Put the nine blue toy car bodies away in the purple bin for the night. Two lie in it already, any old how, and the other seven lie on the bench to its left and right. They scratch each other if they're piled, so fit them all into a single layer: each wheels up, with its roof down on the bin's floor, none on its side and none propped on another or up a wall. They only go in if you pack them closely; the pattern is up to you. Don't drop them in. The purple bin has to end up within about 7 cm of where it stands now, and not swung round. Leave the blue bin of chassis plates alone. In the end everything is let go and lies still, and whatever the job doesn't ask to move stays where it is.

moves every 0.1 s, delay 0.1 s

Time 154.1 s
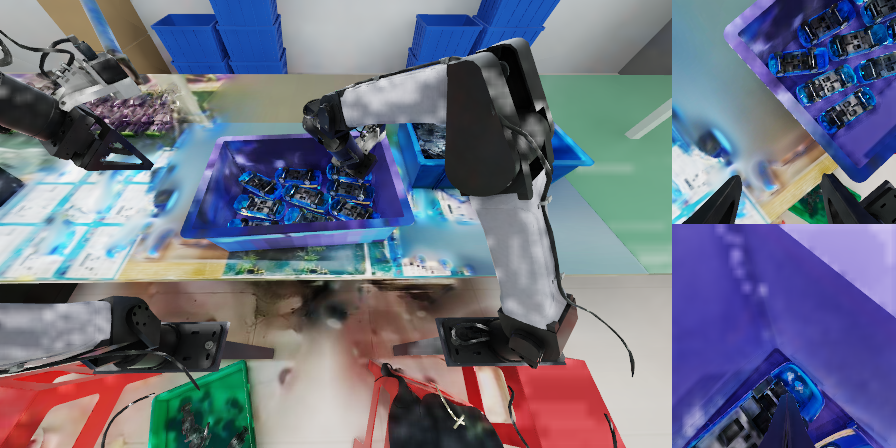C557 R521605360541582540573497432000 L415562322529589536578499438064

R498491500
R499492501
R500493501
R500493501
R500493502503500499500
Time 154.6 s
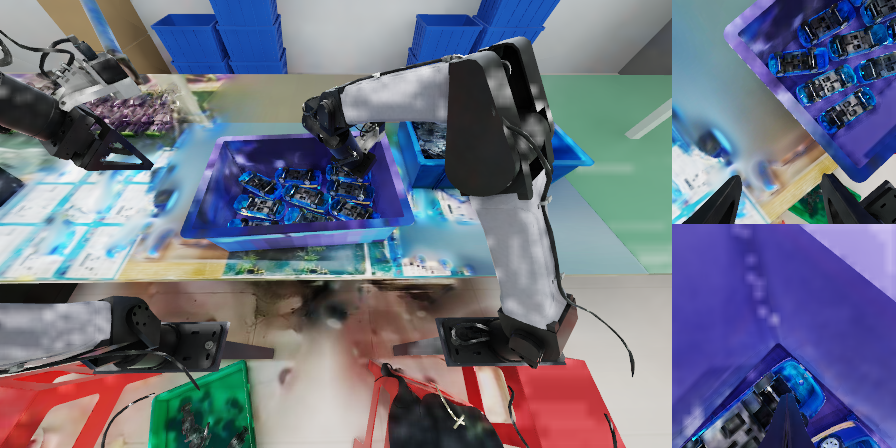C557 R520605360539583539573497432000 L415562322529589536578499438064

R501493502503500498500
R501493502503500498500
R501493502503500498500
R501493502503500498500
R501493502503499498500
R501493502503500498500
R502494502
R502494502
R503494503
R503493503
R502493503
R502493502
R502493502
R502494503
R502493503
R502494503
R502494503
R502493503
R502493503
R502493503
R503493503
R502494503
R502494503
R502494503
R502494503
R502494503
R502494502
R501495501
R501497500
